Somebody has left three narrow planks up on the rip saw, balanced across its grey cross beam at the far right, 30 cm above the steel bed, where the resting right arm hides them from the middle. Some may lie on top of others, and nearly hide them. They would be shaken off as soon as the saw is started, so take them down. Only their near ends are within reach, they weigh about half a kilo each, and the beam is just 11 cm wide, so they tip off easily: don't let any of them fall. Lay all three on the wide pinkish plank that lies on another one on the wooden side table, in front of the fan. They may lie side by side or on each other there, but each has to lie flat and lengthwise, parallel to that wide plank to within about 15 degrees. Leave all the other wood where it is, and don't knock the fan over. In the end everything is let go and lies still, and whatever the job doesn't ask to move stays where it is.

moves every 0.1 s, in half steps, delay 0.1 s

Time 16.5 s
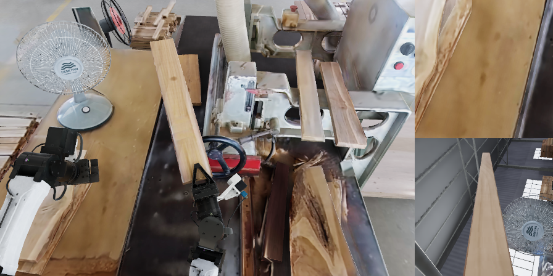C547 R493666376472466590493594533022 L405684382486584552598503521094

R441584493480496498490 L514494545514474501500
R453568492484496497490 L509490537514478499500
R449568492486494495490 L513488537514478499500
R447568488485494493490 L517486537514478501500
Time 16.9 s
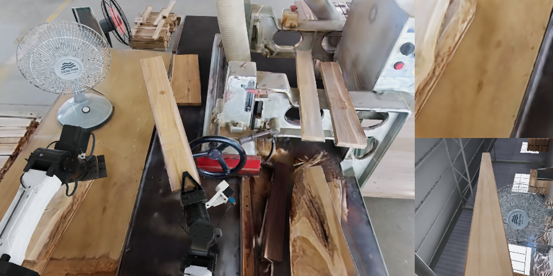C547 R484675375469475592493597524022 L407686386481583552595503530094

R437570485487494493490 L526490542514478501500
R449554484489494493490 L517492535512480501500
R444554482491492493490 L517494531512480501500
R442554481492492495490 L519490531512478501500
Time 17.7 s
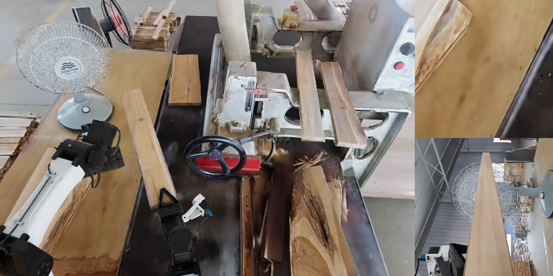C547 R467692372463489592496599510022 L416689395473580553591502542094

R429540472498482496490 L525496516506484502500
R440530473502482498490 L519498510504488502500
R445514470506482500490 L512500505502488502500
R453500470510484501490 L508498503502488504500
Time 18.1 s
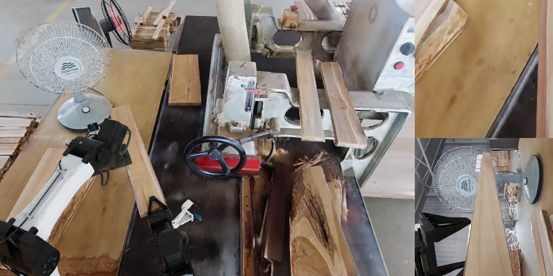C547 R458701370458498591499600501022 L420690397471580553589501546094

R457486469514484503490 L510494505504490504500
R460482473514484505490 L508496505502490504500
R464484475514484505490 L504496502502492504500
R468486477512484505490 L502496502502492504500
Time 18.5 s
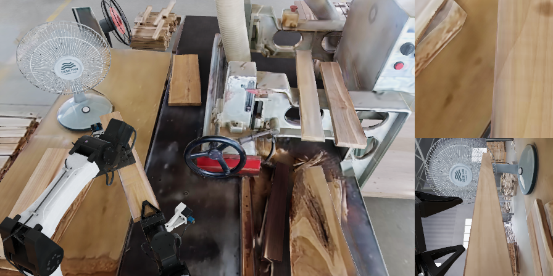C547 R453701368455499589500600502022 L422690399470579553588501548094

R470488476512484505490 L504496500502494504500
R470488474512484505490 L506498502500494504500
R470488474512484505490 L508498503500494504500
R468488473512484505490 L508498503500494504500
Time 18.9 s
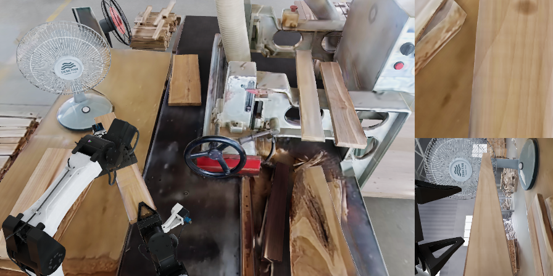C547 R451702367454499589500600501022 L424690399469579553587501549094

R474486476512484505490 L504496502500494504500
R478484478512486505490 L500496498500494504500
R484484481512488505490 L496494498502494504500
R484484481512488505490 L496494498
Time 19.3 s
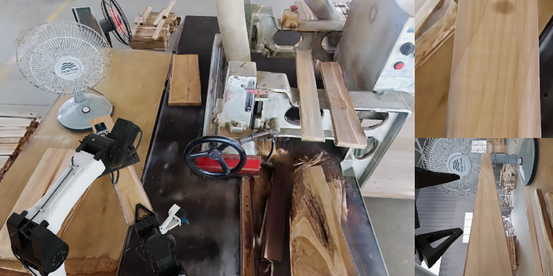C547 R449702366453499588500600501022 L425691399469579553586501550094

R484484481512488505490 L496494498
R484484479512486505490 L498494498
R485482483512488505490 L498496498
R487478485512488505490
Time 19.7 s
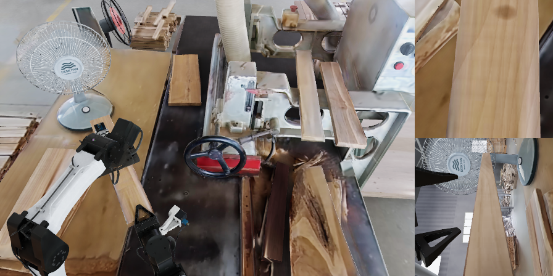C547 R449704365451499587501600501022 L425690399467578553586501551094

R489472491513492507490
R495466492513494507490
R500462498515498509490
R504460500515502509490
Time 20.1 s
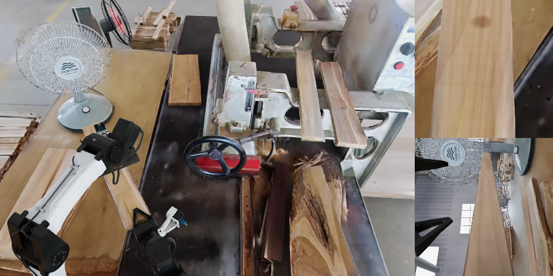C547 R447705364447501585502600500022 L424690399466578553585502552094

R506460502515504509490
R506462502515504509490
R506462502515504509490
R506462500515502509490 L494512504
R504462500515502509490 L489526507
R504464500513502509490 L481544514
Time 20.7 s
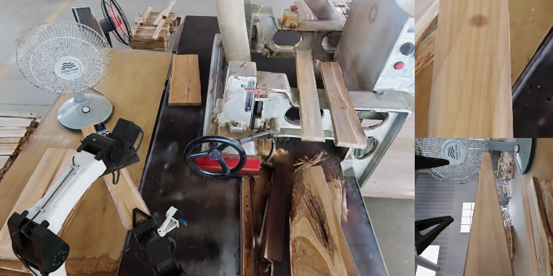C547 R447705364447500585501600501022 L424691399466578553585502552094

R504464500513502509490 L477552514
R502464500513502509490 L479528514
R502464498513500509490 L483514517508502495500
R500464498513500509490 L491506519509502493500
